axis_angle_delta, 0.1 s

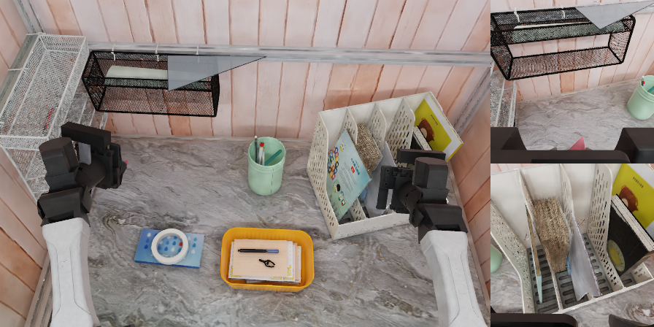R 342 -314 239, 76 -3 -65, -4 -100 0, 74. L 353 343 321, 87 -21 -44, -24 -97 -1, 31. Camera -192 26 1134, 57 2 -82, 4 -100 0

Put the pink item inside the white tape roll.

right position: 0.0 0.0 0.0; rotation: -0.25 0.96 0.13 0.1
left position: -1.7 -0.7 -7.8; rotation: 0.30 0.26 -0.92 15.6; gripper: 0.0
